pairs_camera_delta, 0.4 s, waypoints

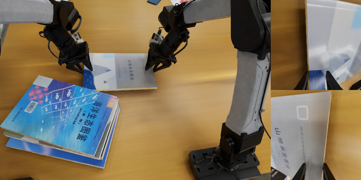R 61 -84 738, -47 59 65, 87 21 44, 32. L -180 -76 695, 31 57 76, 94 -30 -16, 33. Camera 567, 9 -60 -80

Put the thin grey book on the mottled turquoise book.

R: position x=-20 y=-43 z=-40 rotation rx=+5.6 ry=-6.4 rz=+3.4 grip=-1 | L: position x=+26 y=-37 z=-32 rotation rx=+6.7 ry=+5.8 rz=-1.3 grip=-1
